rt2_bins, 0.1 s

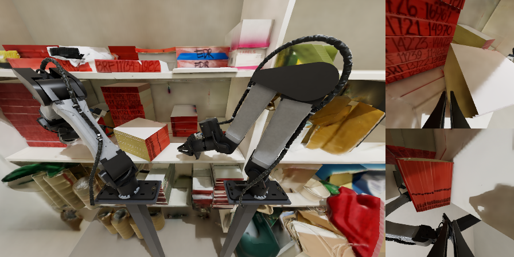R 170 60 64, 28 86 -43, -12 -41 -90, 10. L 275 418 105, 70 -63 -33, -58 -78 25, 9. Camera -247 0 413, 87 0 -49, 0 -100 0

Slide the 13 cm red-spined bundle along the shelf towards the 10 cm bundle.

0 128 128 128 128 128 128 227 125 119 128 121 136 123 227
